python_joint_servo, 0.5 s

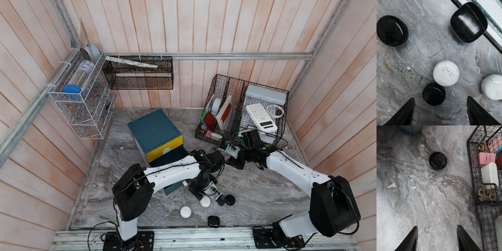R joints 20 84 54 -27 -17 -40, 323 -134 102, 37 46 -81, 88 -46 14, 50. L joints -57 106 81 -61 10 81, 168 -9 76, -12 -15 -98, -66 75 -4, 67. Camera -111 66 888, 63 -1 -78, -2 -100 0
right.servo_j([0.348, 1.474, 0.947, -0.477, -0.302, -0.699])
right.gripper.move(0.050)
left.servo_j([-1.003, 1.852, 1.415, -1.061, 0.182, 1.408])
left.gripper.move(0.067)

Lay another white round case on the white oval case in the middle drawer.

right.servo_j([0.348, 1.474, 0.945, -0.475, -0.303, -0.700])
right.gripper.move(0.049)
left.servo_j([-1.004, 1.868, 1.415, -1.093, 0.207, 1.430])
